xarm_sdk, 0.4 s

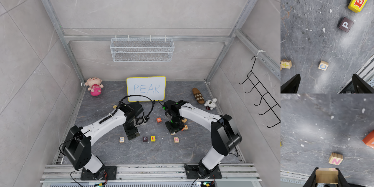R 216 -150 67, -17 -1 -99, 27 -96 -3, 29. L 203 122 116, 2 -3 -100, -91 -42 -1, 93. Camera -124 72 884, 63 -1 -77, -1 -100 1
right.set_servo_cartesian([216.5, -150.1, 67.2, -178.0, 9.4, 16.3])
right.set_gripper_position(261)
left.set_servo_cartesian([203.3, 121.9, 115.7, -179.5, -2.0, -65.3])
left.set_gripper_position(842)

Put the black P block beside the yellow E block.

right.set_servo_cartesian([188.2, -134.0, 52.5, -180.2, 17.9, 2.2])
right.set_gripper_position(0)
left.set_servo_cartesian([207.9, 194.0, 106.6, -179.8, 0.3, -49.7])
left.set_gripper_position(850)
